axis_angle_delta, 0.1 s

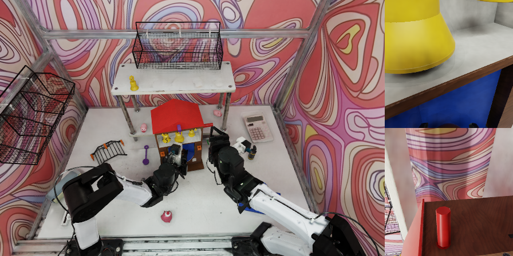R 330 -140 262, 97 19 -14, -13 -3 -99, 70. L 342 -19 136, 93 -34 -14, -34 -94 0, 28. Camera -123 -58 873, 63 -1 -78, -2 -100 -1

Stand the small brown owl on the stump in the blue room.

right gripper: 7.0
left position: 0.1 -0.1 0.0; rotation: -0.71 -0.71 -0.02 1.3; gripper: 4.6
